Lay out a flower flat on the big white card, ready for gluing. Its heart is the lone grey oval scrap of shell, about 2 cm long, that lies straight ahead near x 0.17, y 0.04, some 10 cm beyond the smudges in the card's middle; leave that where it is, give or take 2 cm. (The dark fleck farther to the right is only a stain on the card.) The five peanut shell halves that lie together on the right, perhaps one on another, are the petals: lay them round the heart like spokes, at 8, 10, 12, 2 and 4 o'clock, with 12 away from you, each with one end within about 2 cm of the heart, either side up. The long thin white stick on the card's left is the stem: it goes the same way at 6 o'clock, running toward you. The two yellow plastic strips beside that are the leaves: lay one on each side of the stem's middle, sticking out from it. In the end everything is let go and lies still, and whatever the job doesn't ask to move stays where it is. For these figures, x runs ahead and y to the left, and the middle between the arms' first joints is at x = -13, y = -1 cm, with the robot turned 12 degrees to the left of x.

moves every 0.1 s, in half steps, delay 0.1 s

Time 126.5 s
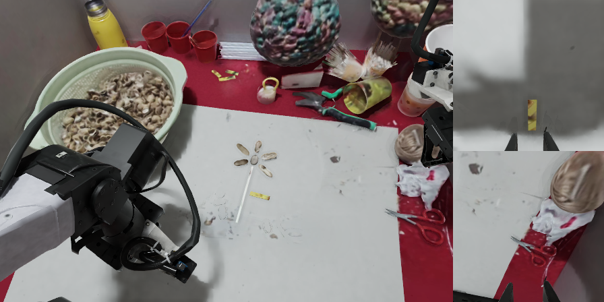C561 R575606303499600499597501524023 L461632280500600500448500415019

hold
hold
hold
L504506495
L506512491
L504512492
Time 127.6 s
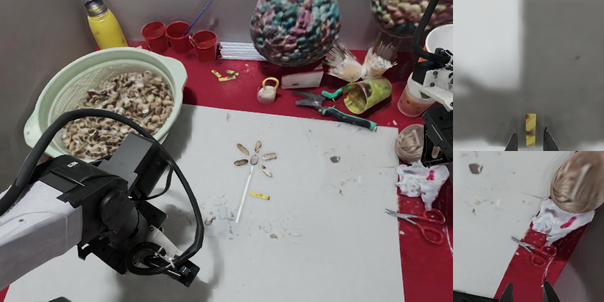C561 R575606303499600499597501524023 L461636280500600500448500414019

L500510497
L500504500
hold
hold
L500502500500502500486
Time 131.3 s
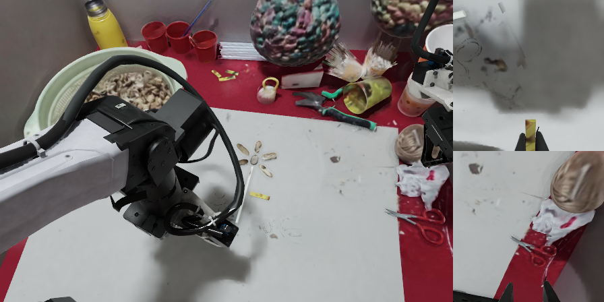C561 R575606303499600499597501524023 L475626290499600500454499411007

L570508554502484499500
L551508540500486497500
L552512539499486498500
L557514543499486498500
L563518544499488498500
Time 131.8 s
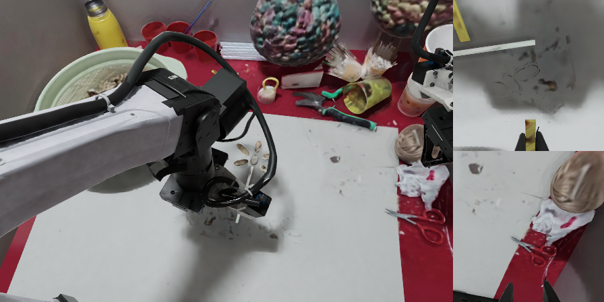C561 R575606303499600499597501524023 L488626300499600501461500408007

L549516531499488498500
L540520525499488498500
L533524523499486498500
L528528519499486498500
L520530511499490498500
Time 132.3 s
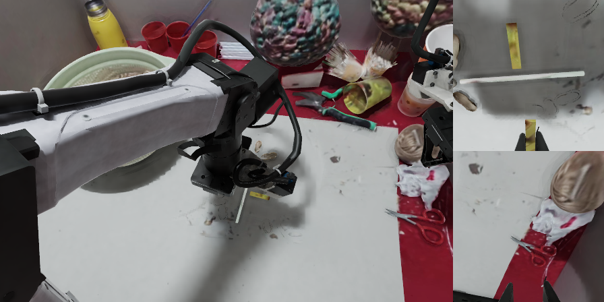C561 R575606303499600499597501524023 L495629306498600500467500406007

L513528505499492498500
L508528501
L503530498
L501534494
L499538491
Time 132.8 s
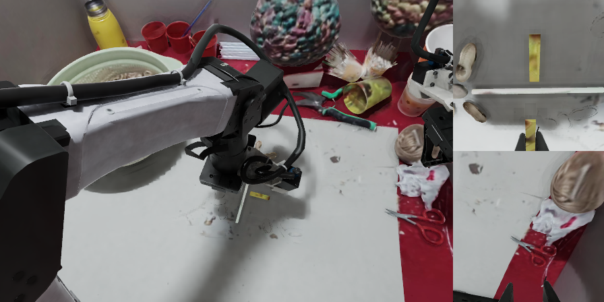C561 R575606303499600499597501524023 L497631308500600502471502404007

L495538486495498503500
L493532483493498505500
L492526486495498503500
L492524486495498503500
L491524487495500503500
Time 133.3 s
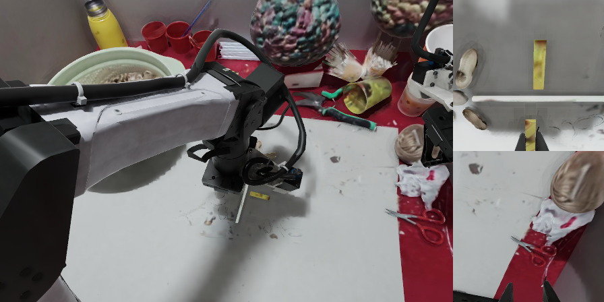C561 R575606303499600499597501524023 L498633308500600503472503404007

L492524489495500503500
L493518490
L498512494
L499504496
hold
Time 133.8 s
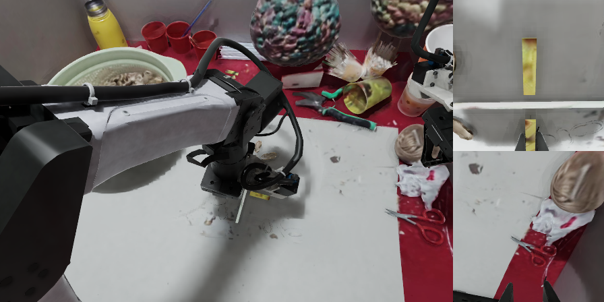C561 R575606303499600499597501524023 L497636307498600501472500404007

hold
hold
hold
L501500502499500498514
L500500500499500498514
L500500500499500498508
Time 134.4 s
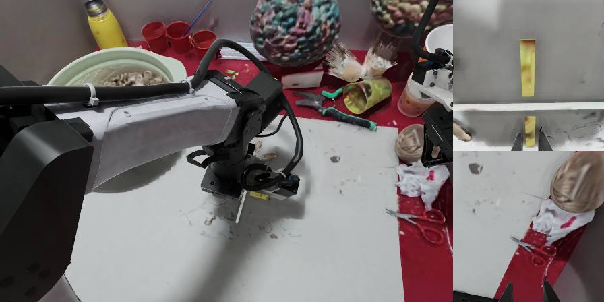C561 R575606303499600499597501524023 L497636307499600500472500404015

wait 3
L502484506505500497500
L506468508510500493500
L506460508510500493500
L504452509510500493500
L491438501508500494500
